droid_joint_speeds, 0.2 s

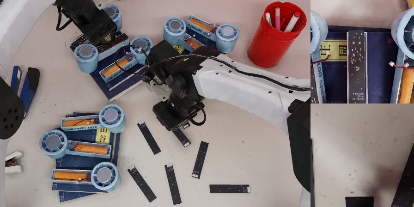R joints 40 112 78 -52 -6 4, 277 -55 38, -1 13 -99, 58 -81 -11, 19. L joints -19 132 132 -74 10 31, 469 113 146, 20 -25 -95, -78 -62 0, 69. Camera -2 -3 711, 44 -2 -90, -2 -100 1

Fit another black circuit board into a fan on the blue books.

[-0.23, -0.32, -0.25, 0.15, -0.55, -0.04, 1.00, 0.08, -0.58, -0.88, 0.37, 0.57, -0.24, 0.21]
